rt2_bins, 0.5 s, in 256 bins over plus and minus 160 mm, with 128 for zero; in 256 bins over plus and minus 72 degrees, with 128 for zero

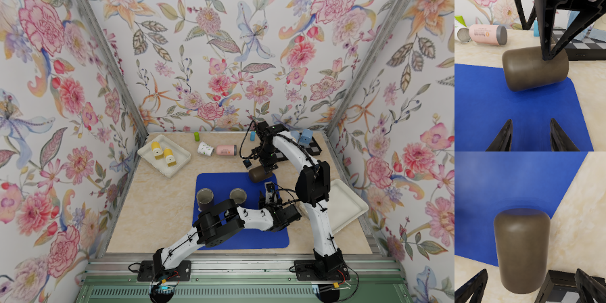R 432 -110 98, 4 11 -99, 90 43 8, 91. L 312 -119 50, 95 12 -31, 13 -99 4, 39. Camera -130 53 883, 64 1 -77, 0 -100 -1

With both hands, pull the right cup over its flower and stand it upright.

0 124 129 90 128 128 126 0 128 128 129 127 128 128 146
